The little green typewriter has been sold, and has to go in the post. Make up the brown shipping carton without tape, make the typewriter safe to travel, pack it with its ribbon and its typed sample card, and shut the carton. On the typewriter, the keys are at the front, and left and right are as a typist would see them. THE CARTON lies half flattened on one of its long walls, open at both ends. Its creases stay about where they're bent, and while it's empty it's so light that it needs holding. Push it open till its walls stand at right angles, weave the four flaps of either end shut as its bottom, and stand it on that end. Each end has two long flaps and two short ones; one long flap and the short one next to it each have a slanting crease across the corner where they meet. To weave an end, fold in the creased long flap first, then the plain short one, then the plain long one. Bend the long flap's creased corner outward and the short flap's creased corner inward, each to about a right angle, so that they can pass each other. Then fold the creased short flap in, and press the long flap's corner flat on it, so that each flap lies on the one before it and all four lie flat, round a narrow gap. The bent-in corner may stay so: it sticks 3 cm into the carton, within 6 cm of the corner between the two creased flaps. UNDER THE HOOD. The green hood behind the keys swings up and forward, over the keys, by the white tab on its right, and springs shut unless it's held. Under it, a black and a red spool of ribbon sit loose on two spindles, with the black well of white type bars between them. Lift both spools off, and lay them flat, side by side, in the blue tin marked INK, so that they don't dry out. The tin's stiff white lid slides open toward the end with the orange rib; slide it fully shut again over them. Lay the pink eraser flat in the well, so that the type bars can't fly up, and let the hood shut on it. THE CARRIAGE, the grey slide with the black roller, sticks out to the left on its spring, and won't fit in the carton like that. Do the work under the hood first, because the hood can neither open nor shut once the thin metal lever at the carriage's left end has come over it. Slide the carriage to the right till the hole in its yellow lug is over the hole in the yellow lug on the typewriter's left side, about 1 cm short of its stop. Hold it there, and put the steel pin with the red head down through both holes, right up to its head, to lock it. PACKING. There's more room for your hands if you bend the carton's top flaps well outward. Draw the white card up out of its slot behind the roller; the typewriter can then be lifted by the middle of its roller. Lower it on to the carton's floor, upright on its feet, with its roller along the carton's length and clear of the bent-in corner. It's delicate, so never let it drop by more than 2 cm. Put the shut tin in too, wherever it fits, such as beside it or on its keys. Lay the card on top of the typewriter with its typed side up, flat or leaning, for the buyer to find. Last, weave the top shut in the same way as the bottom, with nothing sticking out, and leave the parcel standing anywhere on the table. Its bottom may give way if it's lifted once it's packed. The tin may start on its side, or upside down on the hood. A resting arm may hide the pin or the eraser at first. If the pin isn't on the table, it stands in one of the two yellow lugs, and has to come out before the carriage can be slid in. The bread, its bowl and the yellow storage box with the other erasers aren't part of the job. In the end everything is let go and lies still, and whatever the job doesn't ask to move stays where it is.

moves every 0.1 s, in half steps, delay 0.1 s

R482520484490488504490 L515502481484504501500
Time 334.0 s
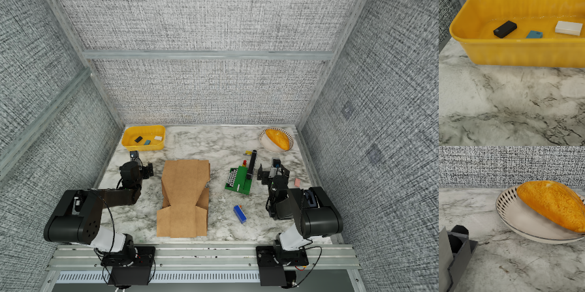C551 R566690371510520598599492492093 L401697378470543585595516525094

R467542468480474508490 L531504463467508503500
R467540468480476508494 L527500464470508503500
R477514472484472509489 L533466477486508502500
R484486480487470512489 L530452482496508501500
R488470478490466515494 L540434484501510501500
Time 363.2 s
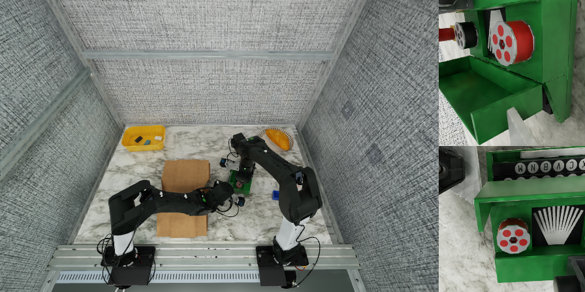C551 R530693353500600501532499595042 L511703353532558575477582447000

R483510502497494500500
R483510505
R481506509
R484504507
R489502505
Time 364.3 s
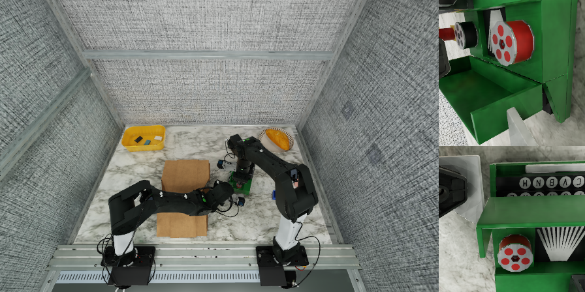C551 R527696354500600500529500596042 L511703353532558575477582447000

hold
hold
R502500496
R502500496
hold
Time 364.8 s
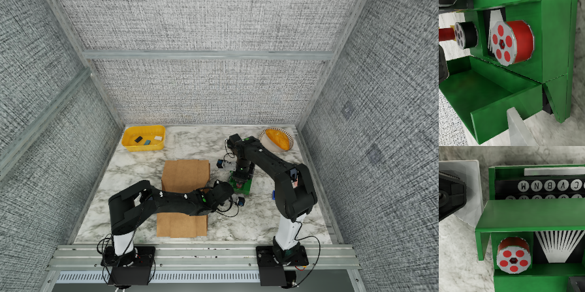C551 R527696355500600500529500596042 L511703353532558575477582447000

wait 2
R496510507504498502500
R491522514507498504500
R491536514507498504500
R496548507
R498548504
R498538504
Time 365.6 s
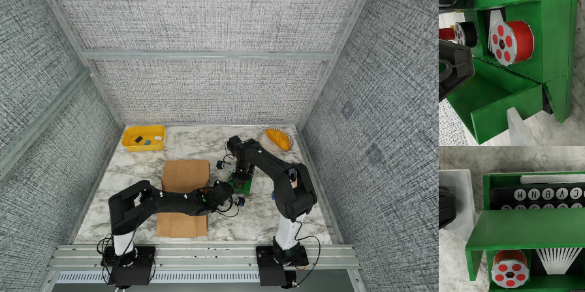C551 R527700355499600501529499596042 L511703353532558575477582447000

R498530504500498500500
R500526500
R503528494
R505530490497498497500
R505528490
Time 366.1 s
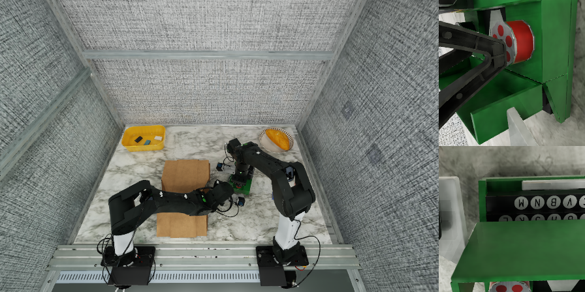C551 R527704355500600501529499596042 L511703353532558575477582447000

R503528492496498498500
R503522494
R503518494
R502514496
R502512496
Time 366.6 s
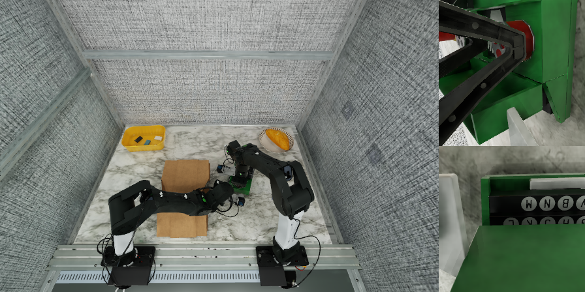C551 R527706355500600499528500596042 L511703353532558575477582447000

R502512496
R502512496
R502510496
R501506499
hold
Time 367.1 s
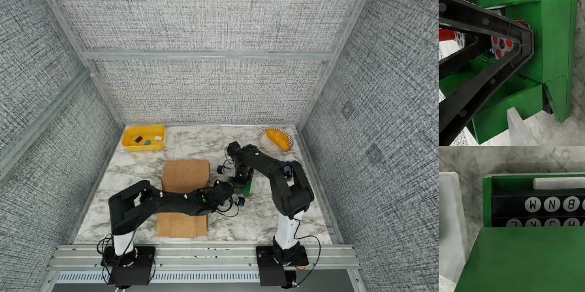C551 R527708354500600499528501596042 L511703353532558575477582447000

hold
hold
hold
hold
R501500499500500500475
R501500499500500500475
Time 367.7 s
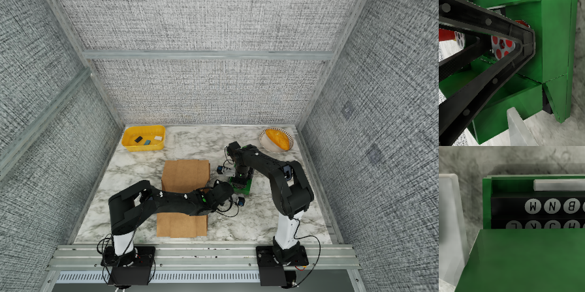C551 R527708354500600499527501596032 L511703353532558575477582447000

R501500499500500500486
R501500501501502499491
R501500501501502499491
R501500501501502499491
R503480500
R503458500503500500490
R506440495
R507422493501502499490
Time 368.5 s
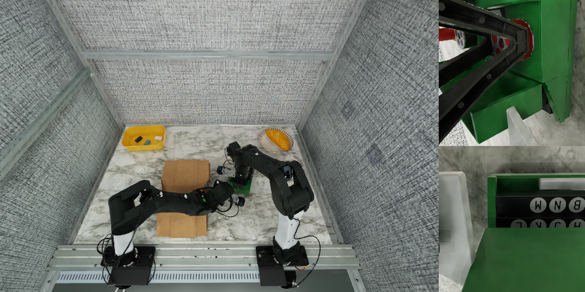C551 R527707354500600498527502596027 L511703353532558575477582447000

R520420492
R531426490501500499490
R543442490506496500490
R553452494510494502490
R563464491510492502490
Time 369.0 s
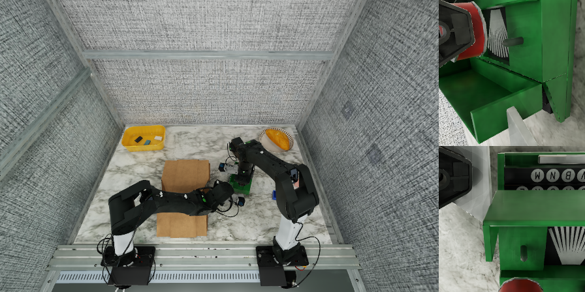C551 R531698353500600499527501596027 L511703353532558575477582447000

R570478481508492500490
R571486482506492500490
R568490485507490499490
R567490492508490500490
R567492492508488500490
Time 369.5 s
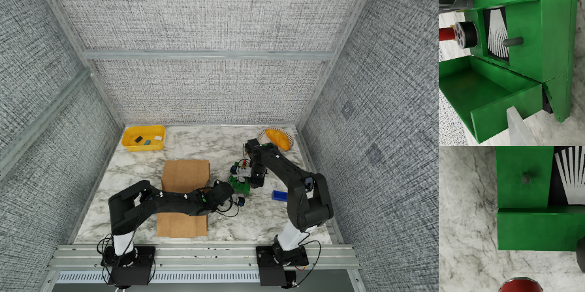C551 R545698348500600498524502597027 L511703353532558575477582447000

R571494494510488499490
R571496494510488499490
R571498494509486497490
R572500495507486499490
R572506498507486499490
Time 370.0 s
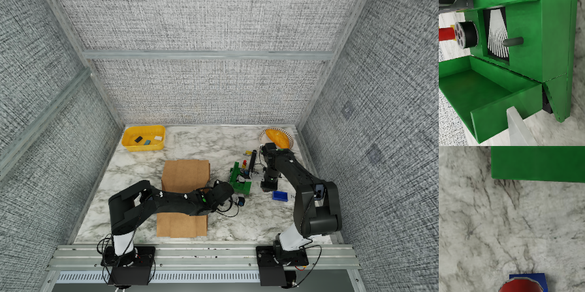C551 R559701345500600499521501598027 L511703353532558575477582447000

R571510499506488497490
R547502503506488497490
R539502507507488499490
R538504508507490499490
R544510506506494497490
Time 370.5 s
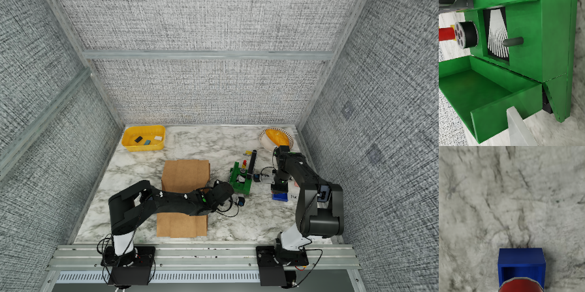C551 R570704344500600500516500599027 L511703353532558575477582447000

R534508504503494497490
R523510501501496499490
R517514498
R516514496499502499490
R516514496
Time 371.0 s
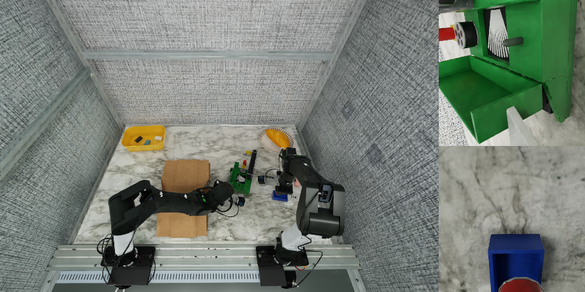C551 R574707344501600501515499599027 L511703353532558575477582447000

R514512498499504499490
R516512496
R513512496
R511506498
R510502499
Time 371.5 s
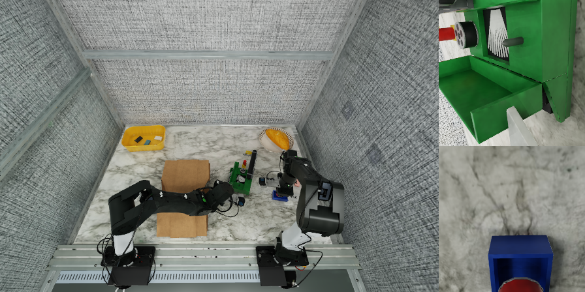C551 R575710343500600500516500599027 L511703353532558575477582447000

R508498500
R507498499
R507498499
R506498497
R506498497
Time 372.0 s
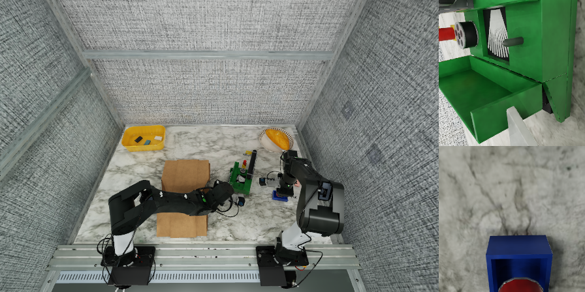C551 R576710343501600500516499599027 L511703353532558575477582447000

R506498497
R503498497
hold
hold
hold
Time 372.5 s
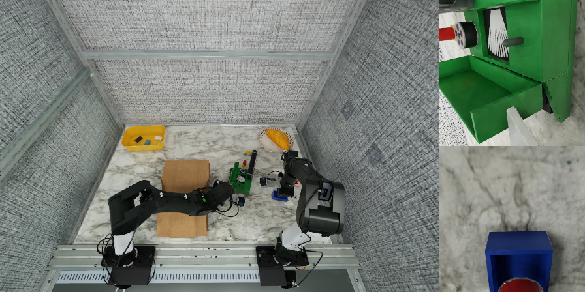C551 R576710343501600500517500599027 L511703353532558575477582447000

R497502503
R496506507
R494510505
R496514504
R497516503
R496518501
R496514501
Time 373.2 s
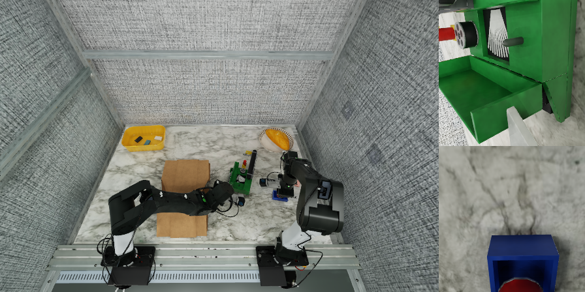C551 R576712342501600499517501599027 L511703353532558575477582447000

R497508506
R497506506
R497504506
R496504504
R497504503
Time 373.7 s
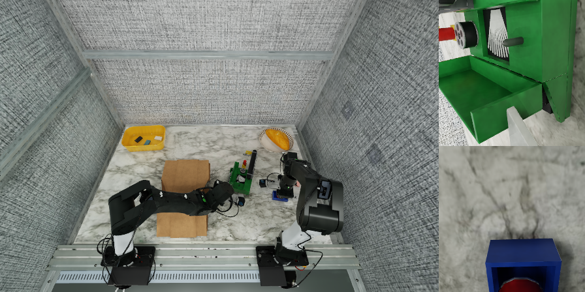C551 R576713343501600500517500599027 L511703353532558575477582447000

R497504503
hold
hold
hold
hold
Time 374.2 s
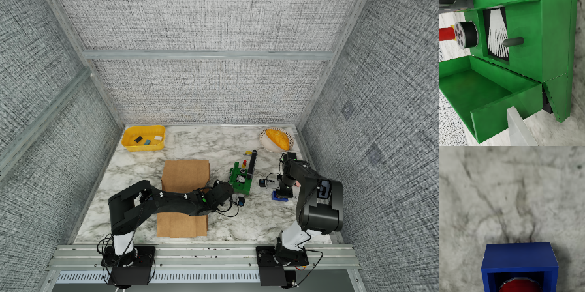C551 R576713343501600500517500599027 L511703353532558575477582447000

hold
R494498500499502501490
R490498501
R479498504
R470496506
R477496505
R489496502
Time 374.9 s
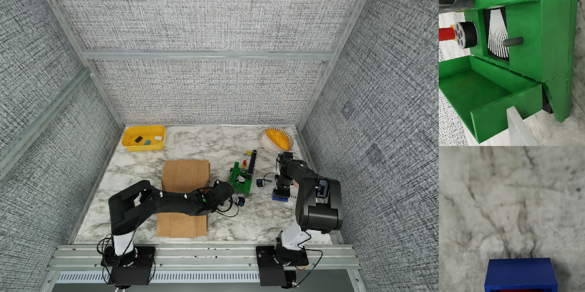C551 R572714344501600500516500599027 L511703353532558575477582447000

R499496501499502501514
R501496501499500501509
R500496500499500501506
hold
hold
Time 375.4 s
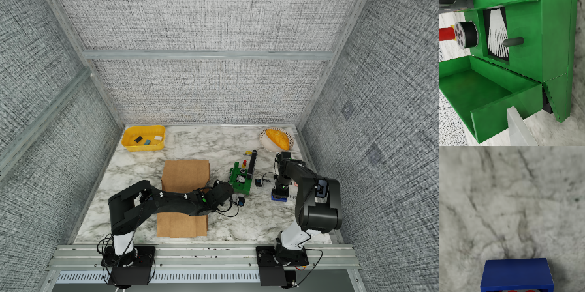C551 R572714344501600500517500598036 L511703353532558575477582447000

hold
hold
R500496503
R495466494497502500500
R492434486493504501500
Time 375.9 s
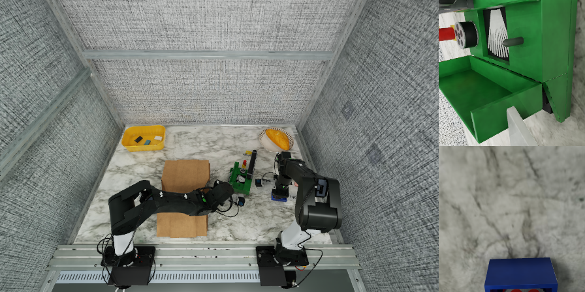C551 R572713343501600498517502598036 L511703353532558575477582447000

R482406492493506501500
R470392501493510501500
R459394514497508500500
R454404521500508500500
R451420518497508500500
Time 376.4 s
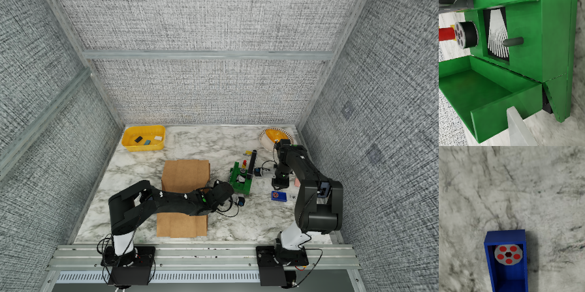C551 R566693349501600499519501598036 L511703353532558575477582447000

R450436517494510500500
R448452521494510500500
R447460525494510500500
R445466532497510500500
R442472538499510501500
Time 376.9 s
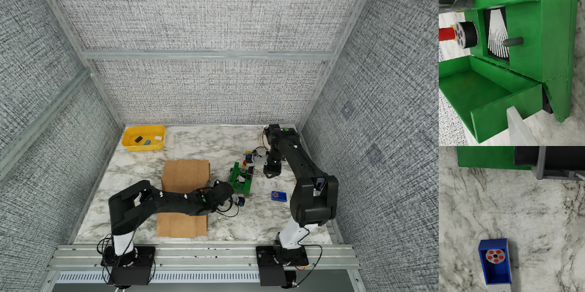C551 R556682357501600499522501598036 L511703353532558575477582447000

R442484538500510500504
R442492541500510500500
R441504545501510501505
R442512552504510502500
R442528552507510502500
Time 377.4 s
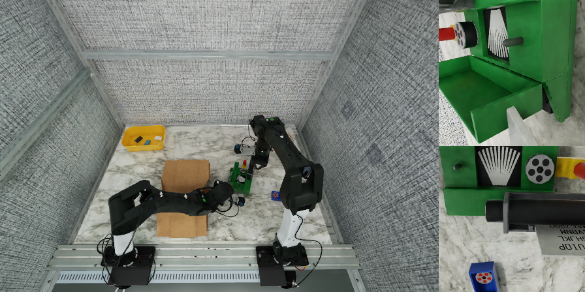C551 R544681366501600500525500597041 L511703353532558575477582447000

R442540555508510503500
R453536547510508505500
R459548547511506503500
R463558543510504505500
R466558537508502503500
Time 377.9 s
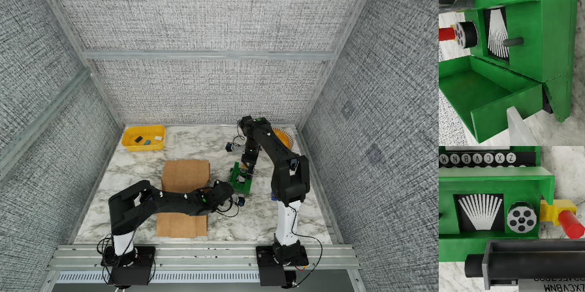C551 R536688373500600502528499596041 L511703353532558575477582447000

R474570525
R480568516
R485562514
R487544515506500503500
R488538511504500502500
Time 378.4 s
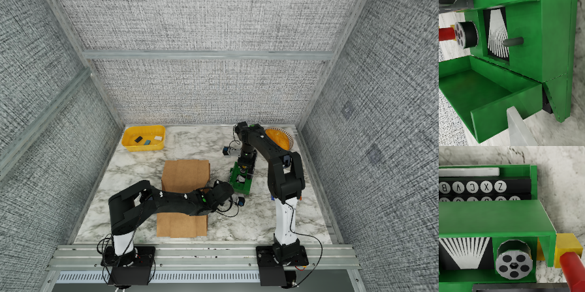C551 R534699375500600501528499596041 L511703353532558575477582447000

R490534504
R494534497500500500500
R495534494
R494530497500500500500
R494530497499500499500
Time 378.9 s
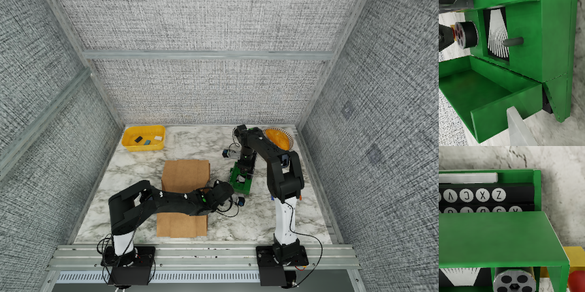C551 R534703375500600500528500596041 L511703353532558575477582447000

R494530497
R496530496
R496524496
R496518498
R494512503
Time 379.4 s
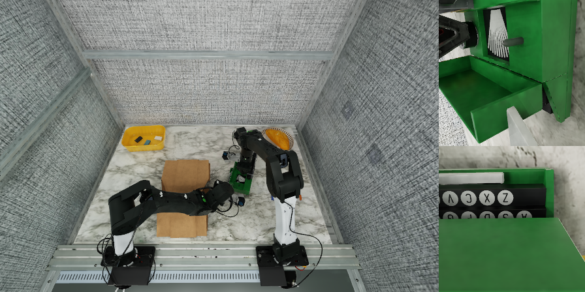C551 R534706374501600499528501596041 L511703353532558575477582447000

R494512503
R496512501
R497512500
R500508500
R500504500
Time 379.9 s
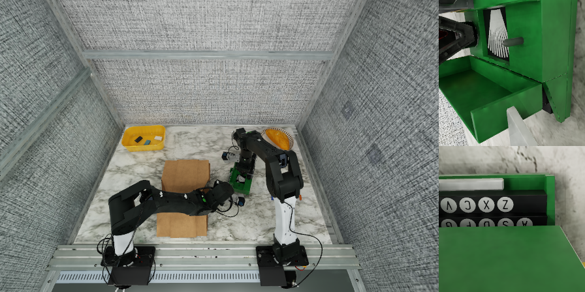C551 R533707374500600500528500596041 L511703353532558575477582447000

hold
hold
hold
hold
R503500500497500500476
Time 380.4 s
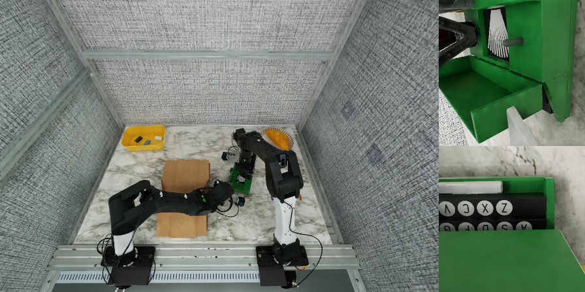C551 R533708374500600500528500596041 L511703353532558575477582447000

R503500500497500500476
R500500500497500500486
R501498499497500500491
R501498499497500500491
R501498499499500501491
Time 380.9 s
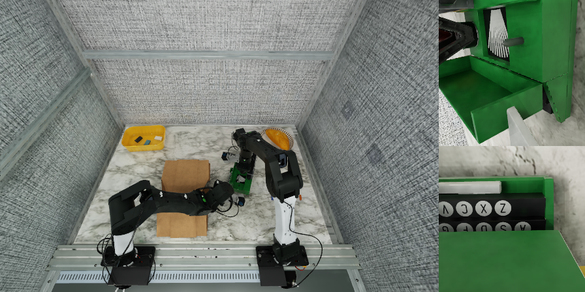C551 R533708374501600500528500596027 L511703353532558575477582447000

R503478497
R502456496
R502436490497500500490
R503422483
R502414479
